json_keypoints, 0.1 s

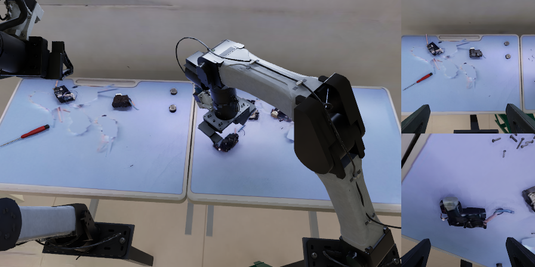R 285 -21 66, -11 -14 -98, 73 -68 1, 92. L 274 350 311, 47 -1 -88, 0 -100 2, 92. Camera -79 1 727, 47 7 -88, 8 -100 -4
{"right": {"points": [298.1, -4.4, 184.1, 244.1, 17.5, 65.2, 326.1, -59.0, 66.7]}, "left": {"points": [217.5, 351.9, 417.1, 274.2, 294.3, 312.1, 273.9, 406.5, 310.4]}}

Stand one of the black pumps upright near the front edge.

{"right": {"points": [297.1, 0.5, 184.3, 241.4, 22.9, 66.2, 325.4, -51.4, 65.7]}, "left": {"points": [217.5, 351.9, 417.1, 274.3, 294.3, 312.2, 273.9, 406.5, 310.4]}}
